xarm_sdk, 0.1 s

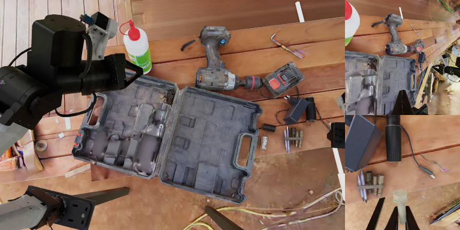R 370 -422 91, 17 0 -99, 16 -99 3, 11. L 361 121 279, 50 -59 -63, -2 -74 68, 0. Camera 157 -1 769, 25 5 -97, 22 -98 0
right.set_servo_cartesian([370.1, -421.8, 91.0, 178.5, -9.6, 9.3])
right.set_gripper_position(101)
left.set_servo_cartesian([360.7, 121.3, 279.3, 133.0, -22.5, 20.6])
left.set_gripper_position(0)

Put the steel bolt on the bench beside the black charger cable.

right.set_servo_cartesian([371.8, -438.6, 64.2, 176.8, -5.6, 10.1])
right.set_gripper_position(0)
